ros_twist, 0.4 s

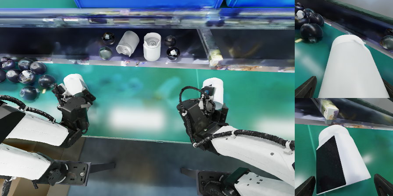R 296 -270 71, 75 -53 -40, -39 -84 37, 93. L 317 321 58, 82 49 -30, 56 -81 18, 93. Camera 62 -37 601, 42 5 -91, 6 -100 -3

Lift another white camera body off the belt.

right_twist: {linear: {x: -0.005, y: 0.007, z: 0.074}, angular: {x: 0.00, y: 0.00, z: 0.01}}
right_gripper: {position: 0.094}
left_twist: {linear: {x: -0.005, y: -0.003, z: 0.060}, angular: {x: 0.00, y: -0.01, z: -0.01}}
left_gripper: {position: 0.094}
